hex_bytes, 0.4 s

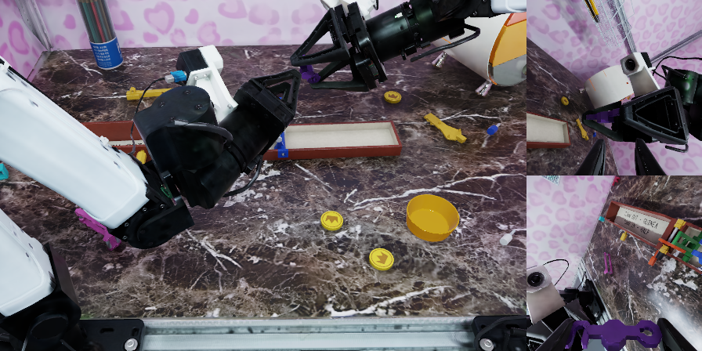R 57 327 514, -88 47 3, 44 80 40, 66. L 24 319 468, 55 -11 83, 35 -87 -35, 27. Camera 540, -2 72 70, 100 2 0

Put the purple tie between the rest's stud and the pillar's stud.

7FF8038087F180280859F8018018028017FE801B75
